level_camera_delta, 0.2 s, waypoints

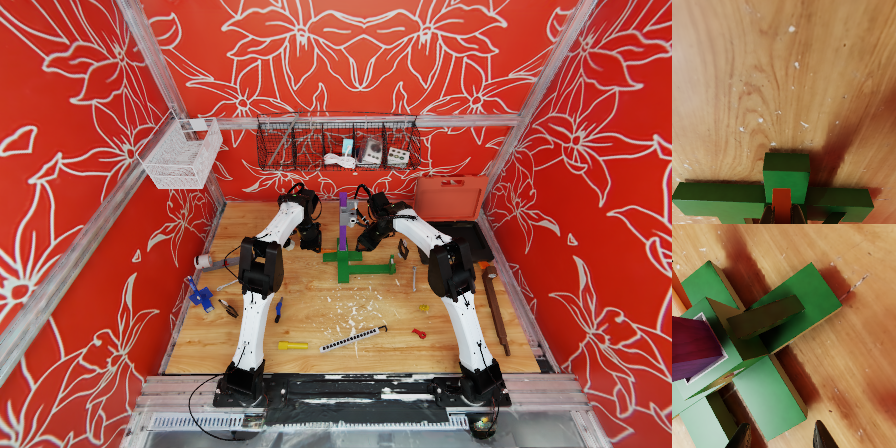R 83 820 595, -47 88 9, 51 19 84, 34. L -76 816 579, 26 96 -2, -2 3 100, 10. Camera 881, -1 76 65, 100 1 0

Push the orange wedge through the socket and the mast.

R500499499500500499499 L502500502501500505497
